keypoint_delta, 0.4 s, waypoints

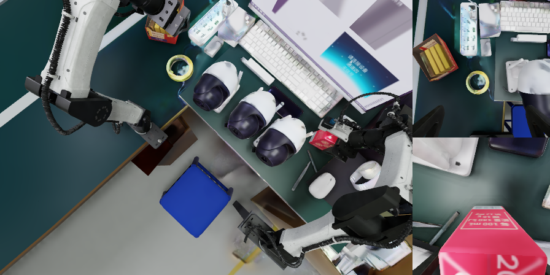R 441 735 100, -26 96 8, 52 6 85, 83. L -88 492 400, 32 89 33, 73 -1 -68, 94. Camera 803, 0 99 15, 100 0 0

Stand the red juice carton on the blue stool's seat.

R494492502510507509509494510
